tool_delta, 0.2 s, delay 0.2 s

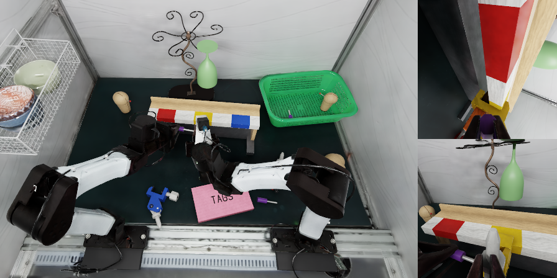R -36 650 462, -21 12 97, 98 7 20, 9. L -116 709 502, 49 46 74, 10 -87 48, 15. Camera 861, 0 84 54, 100 0 0

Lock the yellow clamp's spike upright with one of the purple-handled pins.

R490493485503497496499 L500500500500500500485
